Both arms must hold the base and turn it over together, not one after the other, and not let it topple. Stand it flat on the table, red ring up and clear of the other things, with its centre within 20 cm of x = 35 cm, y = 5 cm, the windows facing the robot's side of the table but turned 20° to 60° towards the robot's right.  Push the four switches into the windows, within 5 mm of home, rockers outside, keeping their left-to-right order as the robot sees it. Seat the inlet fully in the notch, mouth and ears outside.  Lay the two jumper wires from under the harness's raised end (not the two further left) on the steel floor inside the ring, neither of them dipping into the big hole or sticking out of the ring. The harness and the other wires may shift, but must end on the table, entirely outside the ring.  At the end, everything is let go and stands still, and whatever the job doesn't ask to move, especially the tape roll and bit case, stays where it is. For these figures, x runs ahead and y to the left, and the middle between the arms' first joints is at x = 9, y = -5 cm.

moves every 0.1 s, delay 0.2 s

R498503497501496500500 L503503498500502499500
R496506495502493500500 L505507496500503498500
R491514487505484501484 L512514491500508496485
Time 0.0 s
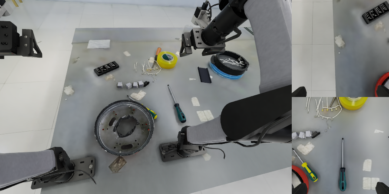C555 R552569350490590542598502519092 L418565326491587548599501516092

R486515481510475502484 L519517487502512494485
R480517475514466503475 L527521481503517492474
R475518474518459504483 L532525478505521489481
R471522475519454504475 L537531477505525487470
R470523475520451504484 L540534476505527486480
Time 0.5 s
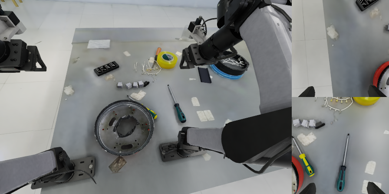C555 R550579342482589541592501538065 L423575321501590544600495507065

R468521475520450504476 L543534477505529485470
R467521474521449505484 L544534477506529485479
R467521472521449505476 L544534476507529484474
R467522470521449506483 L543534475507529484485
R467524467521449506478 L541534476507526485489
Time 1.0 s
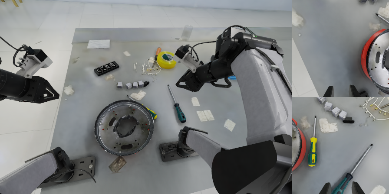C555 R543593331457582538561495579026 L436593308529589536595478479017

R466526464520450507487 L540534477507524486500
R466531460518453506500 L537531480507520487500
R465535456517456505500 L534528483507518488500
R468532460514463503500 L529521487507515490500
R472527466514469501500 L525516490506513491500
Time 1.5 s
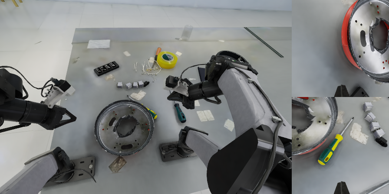C555 R534608320438576522509479597000 L448612297550583525582464456000

R480516478511479501500 L520508494506509492500
R486512484508485501500 L517504495505507492500
R491505491504492502500 L514499497504505493500
R494502492501495502500 L512496498504504494500
R496500493500497502500 L510494499503503494500
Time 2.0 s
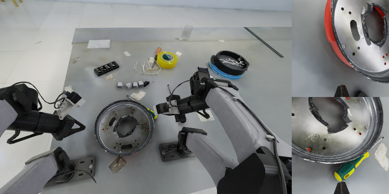C555 R526618311435575511477467591000 L454620294557580521574461446000

R496499492499498502500 L510494498502502494500
R496499491498498502500 L510494497502502494500
R496499490498498503500 L510494497501502494500
R496500490497498502500 L509495496501501495500
R496499491497499503500 L507496496500501496500
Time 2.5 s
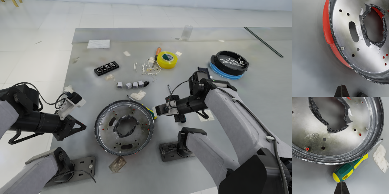C555 R526618311435575512475464590000 L454620294558579522573462443000

R497498493497499503500 L505497496499501497500
R497498494497500502500 L503498496498500498500
R498498496498500502500 L502499496
R499499499 L501500497
hold
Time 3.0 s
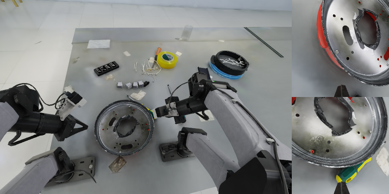C555 R525619309434574509473465590000 L456619294561576522571460442000

hold
hold
hold
R499511501 L502509504
R498522502500499501500 L505518507
R495528503501498502500 L506525509505504502500
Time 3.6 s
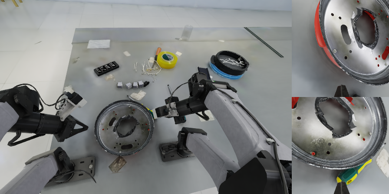C555 R525619309433574508474466590000 L457619293562575521570459442000

R493526507504497503500 L504526513512507504500
R492521510506497504500 L503522516531522508500
R491517511507497505500 L503518517547535512500
R492510512506497504500 L502510518559546516500
R493505511506497504500 L502504518565552519500
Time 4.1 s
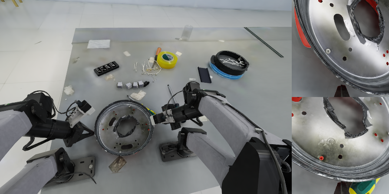C555 R523629306430572504472468591000 L461628291563575518562465430000

R496501511505499502500 L500499517560548518500
R498501509504500501500 L499497514553543517500
R498500507503500501500 L498496513538529512500
R499501506 L497497511524517508500
R499501505 L496498510515508505500
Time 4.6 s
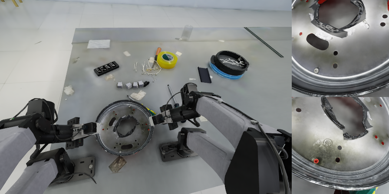C555 R521631307428569504471465589000 L462631293565570529514527405000

R499501504 L496498509510503503500
R499500503 L496498509507501502500
L496499509506500501500
L497499507504499501500
L498500505
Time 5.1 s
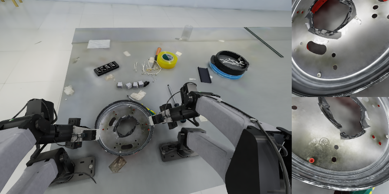C555 R521631309427569505471462588000 L462630294565569531501540408000

L499500502
hold
hold
hold
R497500498 L504500500499500499500
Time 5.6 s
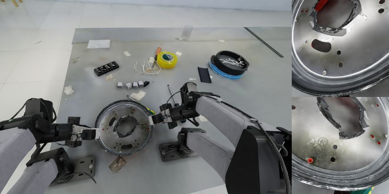C555 R521631309427569506471462588000 L461630296564569535501544410000

R494499497500499501500 L507500501
R495500498 L507499501
R497499500 L505499500
R497498499 L505499499
R497497499 L505499498499501497500
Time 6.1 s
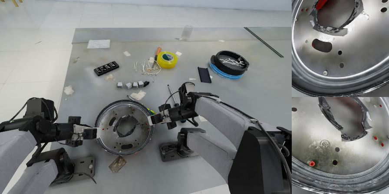C555 R520631308428569504471464589000 L462630297563569535501545411000

R497497499 L505499498
R497497499 L505499498
R497497498 L505499498
R497497498 L505499498
R493494495499498505500 L510495497500503494500
R489490492498497509500 L514491496501504491500
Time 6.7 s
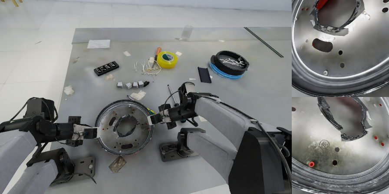C555 R520632308428569505471464589000 L462630297563569536502544410000

R486487489496496512500 L518488496501505488500
R483484486495496515500 L521485495502506485500
R482483486495496515500 L522484495502506485500
R482482485495496516500 L523483494502506484500
R480471486495496518500 L523474495503507483500
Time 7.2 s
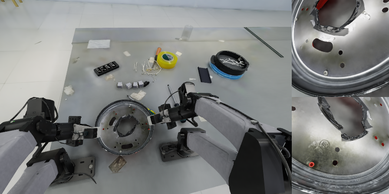C555 R520632309428570505471464589000 L462630297563569536502544410000

R478460488496495520500 L523464496504507483500
R475446491495495521500 L521451498503504482500
R472434495493494521500 L518438499501502481500
R465426503487494522500 L512428504498495477500
R459424506480494523500 L507426506494488473500
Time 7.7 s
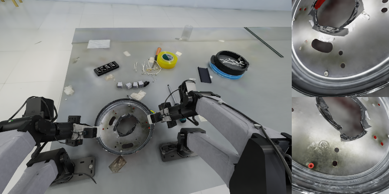C555 R519628310428569506471462588000 L462627297563569536503544410000

R451429513471495522500 L503429508489480467500
R447434519465497521500 L501432510486476462500
R444438524460499519500 L499437512484471456500
R443441526456501518500 L500440514483469451500
R445446524451504515500 L501446514481468447500
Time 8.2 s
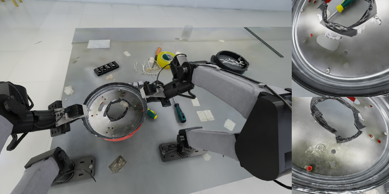C555 R508610322424564492471477593000 L453610303558567547534533412000

R448452519446505512500 L501449515480467445500
R455457507443509506500 L504453514479467444500
R461461499442512501500 L506456513477468446500
R471465486440516496500 L510460510475470447500
R476468480439518493500 L511463509473471447500
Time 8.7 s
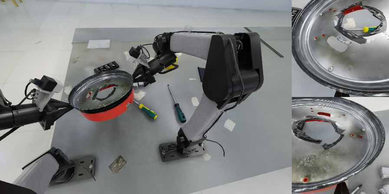C555 R494601339419553474480517597000 L446603307559557557573492433000

R480473475437520490500 L512465507472472447500
R481475474437521489500 L513466507472473448500
R482476475437521489500 L513467507472473448500
R482477475437521488500 L513467507472474449500
R482478476437521487500 L513468507471474449500
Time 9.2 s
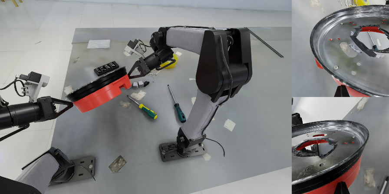C555 R491598342418550470518571568000 L445601308559554560574434487000

R482479476435522486500 L513468507470474448500
R481480476432522483500 L513470507467474447500
R480481476430522481500 L512470506465474446500
R479483475431523478500 L512472506462473447500
R478485474434523476500 L513474504460473449500
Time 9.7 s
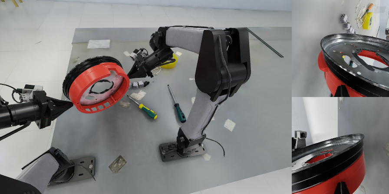C555 R490598342419549469551586504000 L445601309560554559531416545000

R478487472439522474500 L513478504460473453500
R477490471443521473500 L514478503461474457500
R478494471449519474500 L515479504465476462500
R478496472454516476500 L515478505470479465500
R479494473462513481500 L517476505478482469500
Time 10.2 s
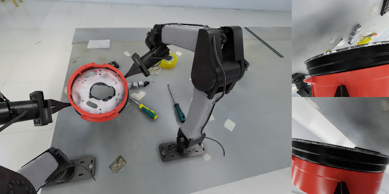C555 R488598342421551466561555443000 L443603309560559554479446581000

R478492474468509486500 L517474506484486472500
R480490474475505493500 L519471507493491476500
R480488475481500498500 L519470508499496480500
R481486475485498502500 L521470507504499482500
R480485475487496505500 L521470507506501483500
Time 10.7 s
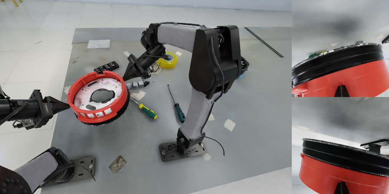C555 R487601341428560465552513416000 L441605309557566548449483584000

R481485475488495506500 L521470507507502484500
R481484475489495506500 L521470507507502484500
R480484475489494507500 L521470507507502485500
R480484475489494507500 L521470507507502485500
R479489474492494506500 L520475507508503487500
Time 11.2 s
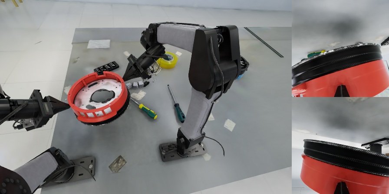C555 R487601341429561465551510414000 L441605309557566548447486583000

R477494472495494506500 L519479506509503490500
R474501471499494505500 L518487506509503494500
R473505468502494505500 L517493505510503497500
R471504467506494505500 L517500506511503500500
R468501468508494507500 L516504507511503502500
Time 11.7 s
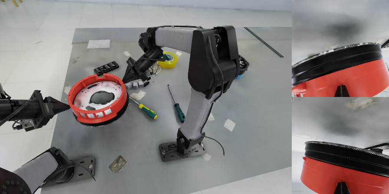C555 R486607341432565467551510414000 L440607308554569547447485583000

R465501470509494508500 L516507510510503503500
R463503471508493508500 L517508513510503502500
R464502472505492510500 L517505516511504498500
R465499473501491512500 L518502519512504495500
R467493473498491515500 L518496522515505492500
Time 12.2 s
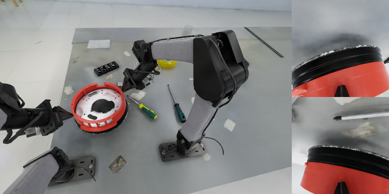C555 R485620339440578480550517415000 L440619305540580544449479584000

R467491474496490516500 L518491523517506490500
R468488472495489516500 L518485524518507490500
R469487471493489515500 L517482524518507490500
R472489468492489514500 L518483521516507490500
R474491466490489512500 L518484518514507490500
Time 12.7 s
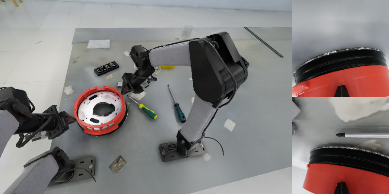C555 R484625340441580487549522416000 L440627305536583543448479583000

R480497470491491508500 L514488514511506492500
R486500476493493505500 L509493511508504496500
R491503482495495502500 L504496509506503498500
R496507488497496499500 L499499507504502501500
R502508493498497498500 L494499503503501502500
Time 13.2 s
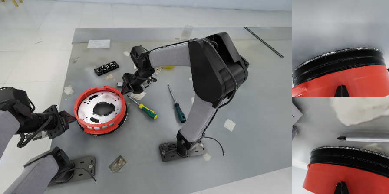C555 R484626340441580488549523416000 L439627305536582545448478583000

R508508498499498497500 L488499500502500504500
R508504499499498497500 L487492499502501504500
R509500500499498497500 L487485497501501504500
R512489504500498496500 L483466494500502504500
R514478508501499497500 L480448492500502504500
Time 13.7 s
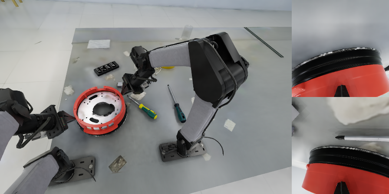C555 R484626340441580487549522416000 L438626306536581547448476582000

R517462516504498497500 L485447493499516511514
R520450523506498497500 L496456493497532517507
R522445531517491492514 L504469495495544522507
R524445535526485487506 L504475497495550528500
R528460543531480480500 L501483501496552530508
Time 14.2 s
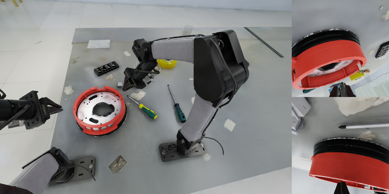C555 R486617343443580484551520416001 L432608308535581547463466586008

R534474552532479474500 L498488503497553531506
R537494560531478469505 L495495506498554530508
R539512566528478466505 L494499509498555530505
R542520569527478464506 L493501512499556529508
R543516574528478465500 L492500515500556529506
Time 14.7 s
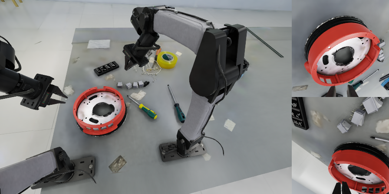C555 R489601359455589502571537440004 L438601314534591525533463587017

R543515575529478466500 L490499517501557530508
R542515576529478466500 L490499518501557530505
R540524573524482469500 L489500518501557530508
R537530573521486473500 L487501517501557530506
R534531568518490478500 L486509520501557529508
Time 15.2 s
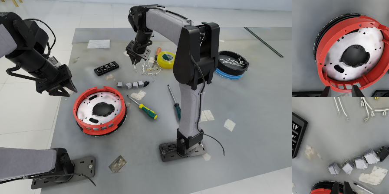C555 R497609379482597517593523470008 L441602322521597510588477541029

R532529562517492481500 L485515525501556528505
R527521556516493484500 L484523529501551526506
R524515551516495485500 L484526532502545523500
R522509544514497487500 L484521528503535520500
R521505539513498488500 L484517521502526517500
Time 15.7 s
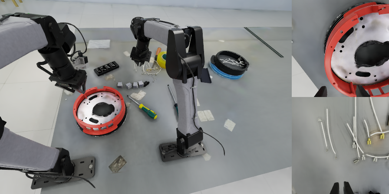C555 R504624393495597525598510484008 L443608328502600502597498477040

R519499534512500490500 L484510514502517514500
R519496530511501491500 L485505510501510511500
R518495527510501491500 L486502507501506510500
R518495526509502491500 L487502505500504509500
R518495525509502491500 L487502504500503509500
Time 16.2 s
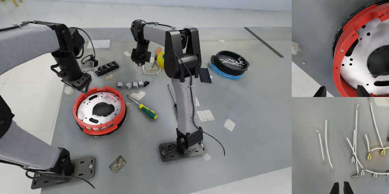C555 R505627397497596528599507489008 L442613334495600506589507454041

R518496525509502491500 L487502504500503509500
R518497519507502492500 L489501503500502508500
R515498514505502493500 L491500502500502506500
R509497509504501495500 L494499501500501504500
R504498505503501497500 L497499501
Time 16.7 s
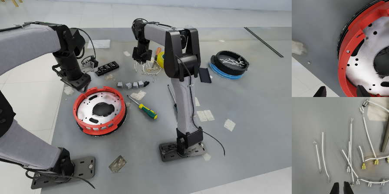C555 R508627402501594533599503488008 L440614334490599506587512452041

R502499501
hold
R499501498
R499501497
R499501497
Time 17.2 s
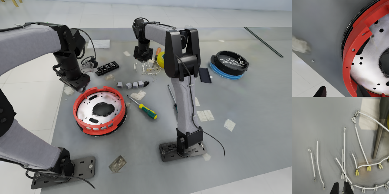C555 R510626404505593537599500487008 L439614335487599506586514451041

R500501497
R500501497
R500501497
R500501497
R500500498
hold
R499498499
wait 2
R499498500
R501503505 L500503499
R502509510 L501506499
R503517517 L502512499500499500500
R504523522 L502517498
R503523521 L502519496499498500500
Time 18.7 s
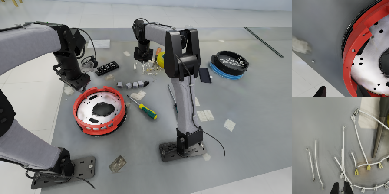C555 R510627404505593536599500487008 L439614335487599507586515451041

R501519517 L501520495
R498513515 L501520497
R496511515 L500520497
R496513513 L500520497
R497512510 L500516497
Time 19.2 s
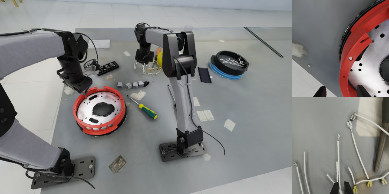C555 R512633408506593535599499485008 L440619335487599507586515451041

R497512509 L499515497
R497513509 L499514497
R498515508 L499515496
R498517508 L499515495
R499517507 L499515495
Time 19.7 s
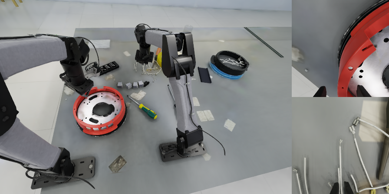C555 R512635410506593537599500485008 L440622335487599507586515451041

R499516506 L499513495
R498514505 L499511495
R498513504 L499509495
R498513503 L499508495
R499513503 L499508494
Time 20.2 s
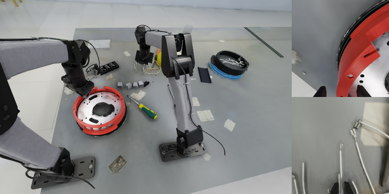C555 R512637411506593537599500485008 L440624336487599508586515451041

R498512503 L499508494
R499509503 L499506495
R499504503 L499503497
R500503502
R500503500
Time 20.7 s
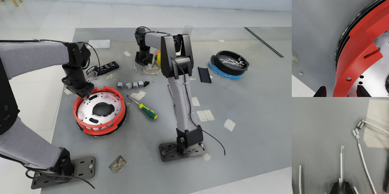C555 R512639412505593537599500487008 L440626334487599506586514452041

R500503499
R500503499
R500503498
R500503498
R501503498
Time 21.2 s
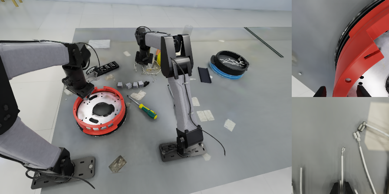C555 R512639413505593537599500487008 L440627334487599506586514452041

R501503498
R501503498 L500499500500499500467
R501503498 L500499500500499500467
R500503498 L500499500500499500482
R501503498 L501499500500500500494
R501503498 L501499500500500500494
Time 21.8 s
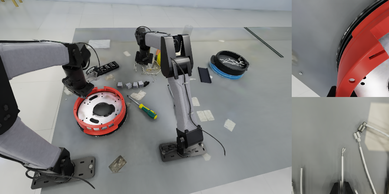C555 R512639413505593537599500487008 L440627334487599506587515452014

R501503498 L501499500500499500494
R501503498 L501499500500499500487
R501503498
R501503498
R501503498
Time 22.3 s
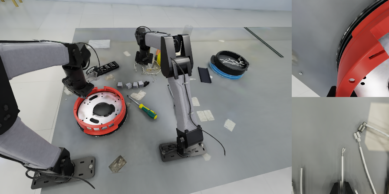C555 R512639413505593537599500487008 L440627334486599506587515452014

R501502500 L502497500500500498490
R501500502 L504494501501501497490
R501499505 L504489499501499497490
R501498507 L504483497501497496490
R502498508499501499500 L502482491501489496490
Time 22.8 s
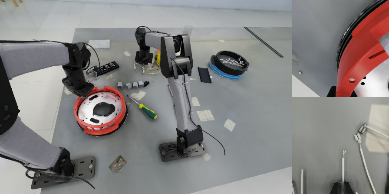C555 R511639414504593538599501487008 L440627334486599506587515453014

R502497508500501498500 L500482486502483496490
R502497508 L498482479503476496490
R502496509500500498500 L497483473503470496490
R502495511501500498500 L498487467502467496490
R503494512502500498500 L499491465501465496490
